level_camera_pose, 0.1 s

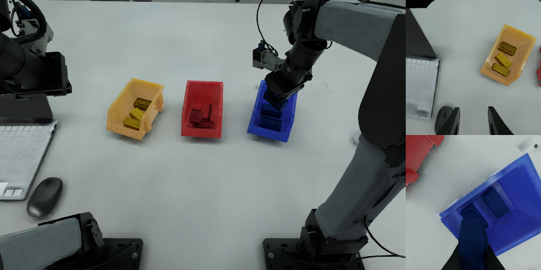R 195 449 442, -11 98 14, 80 0 60, 21. L -290 327 348, -7 87 49, 99 1 14, 36. Camera 567, 0 81 58, 100 0 0
R549612360489598514580500560021 L428582337493587549599501514036

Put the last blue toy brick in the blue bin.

R550622363489599511580502560000 L428582337493587549599500514036
